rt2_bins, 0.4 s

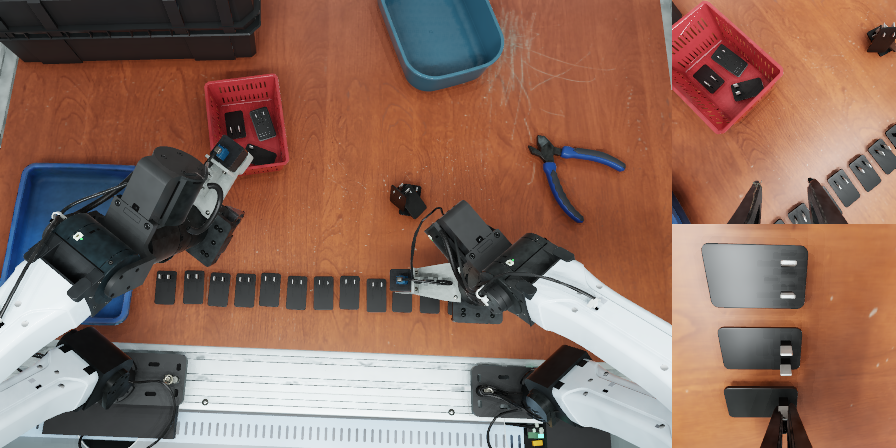R 145 -188 30, 11 2 -99, 99 0 11, 5. L 219 144 131, 46 -33 -82, -58 -82 0, 30. Camera 8 4 855, 26 -1 -96, 4 -100 2

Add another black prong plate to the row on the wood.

0 128 128 128 128 128 128 204 128 128 128 128 128 128 172
